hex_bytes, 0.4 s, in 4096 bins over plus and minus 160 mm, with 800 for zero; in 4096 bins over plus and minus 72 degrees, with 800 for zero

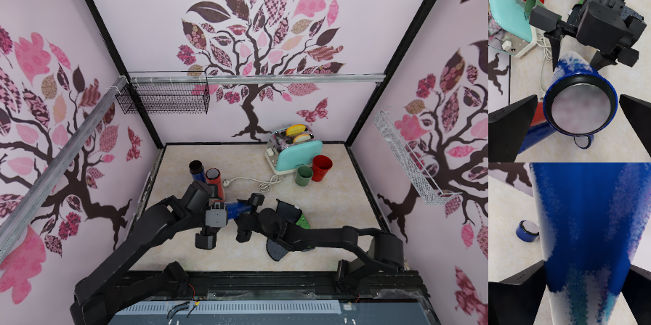R -39 713 347, -75 27 61, 34 -64 69, 58. L -93 610 283, 41 79 45, -3 51 -86, 85. Camera 881, -1 77 63, 100 1 0

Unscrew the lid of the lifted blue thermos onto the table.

8017F17FD8048027FD7DB7FA7F98018057FC7FB7D1
